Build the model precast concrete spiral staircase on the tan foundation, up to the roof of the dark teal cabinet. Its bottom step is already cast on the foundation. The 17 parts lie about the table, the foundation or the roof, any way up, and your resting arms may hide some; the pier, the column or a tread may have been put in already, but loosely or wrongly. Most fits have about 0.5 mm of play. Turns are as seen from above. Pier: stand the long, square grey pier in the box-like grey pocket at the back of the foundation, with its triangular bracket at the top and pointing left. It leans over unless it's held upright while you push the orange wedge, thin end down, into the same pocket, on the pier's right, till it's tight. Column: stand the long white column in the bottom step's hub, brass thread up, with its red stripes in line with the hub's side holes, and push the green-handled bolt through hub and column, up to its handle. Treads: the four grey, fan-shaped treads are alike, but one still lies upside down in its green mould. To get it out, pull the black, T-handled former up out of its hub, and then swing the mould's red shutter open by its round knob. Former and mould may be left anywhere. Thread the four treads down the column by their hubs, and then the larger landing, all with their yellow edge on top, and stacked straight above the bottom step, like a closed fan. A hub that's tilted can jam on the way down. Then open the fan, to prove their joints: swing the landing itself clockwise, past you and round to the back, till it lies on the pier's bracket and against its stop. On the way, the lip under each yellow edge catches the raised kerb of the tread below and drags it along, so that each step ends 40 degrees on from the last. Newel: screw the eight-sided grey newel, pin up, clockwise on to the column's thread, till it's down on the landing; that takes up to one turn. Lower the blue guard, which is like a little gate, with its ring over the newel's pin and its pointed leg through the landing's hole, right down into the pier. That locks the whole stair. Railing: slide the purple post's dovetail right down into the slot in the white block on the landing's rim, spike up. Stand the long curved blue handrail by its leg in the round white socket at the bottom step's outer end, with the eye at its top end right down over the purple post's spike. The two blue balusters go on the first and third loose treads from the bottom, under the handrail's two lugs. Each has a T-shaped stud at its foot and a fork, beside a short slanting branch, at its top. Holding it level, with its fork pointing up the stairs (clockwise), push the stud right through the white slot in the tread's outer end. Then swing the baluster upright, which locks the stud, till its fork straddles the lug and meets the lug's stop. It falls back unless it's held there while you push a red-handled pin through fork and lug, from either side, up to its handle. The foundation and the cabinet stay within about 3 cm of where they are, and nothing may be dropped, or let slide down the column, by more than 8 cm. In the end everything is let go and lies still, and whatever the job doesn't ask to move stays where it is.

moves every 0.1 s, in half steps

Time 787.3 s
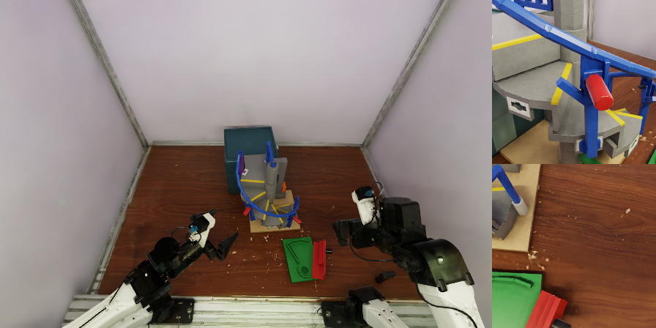C550 R575658327490576565599500516099 L484663332571506570570498429098

done
